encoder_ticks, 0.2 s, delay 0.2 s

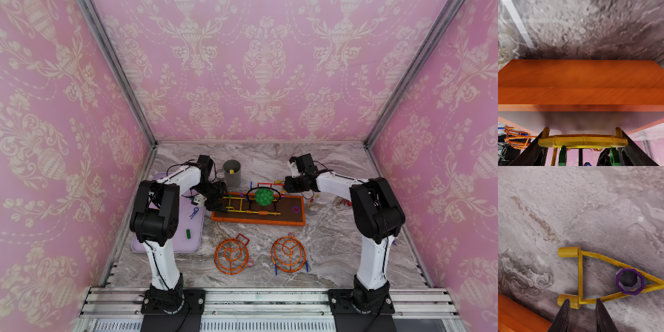R joints 22 115 72 -16 -10 14, 436 -112 46, 42 33 -84, 21 -94 -26, 25. L joints -10 111 75 -49 31 -98, 343 157 61, -2 -51 -86, 100 -6 1, 65. Camera -120 58 882, 63 0 -78, 0 -100 0
2295,3354,2872,1868,1937,2206,25,1936,3314,2897,1491,2397,934,65

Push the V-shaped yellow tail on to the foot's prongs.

2302,3414,2905,1900,1942,2212,19,1936,3314,2897,1491,2397,934,62
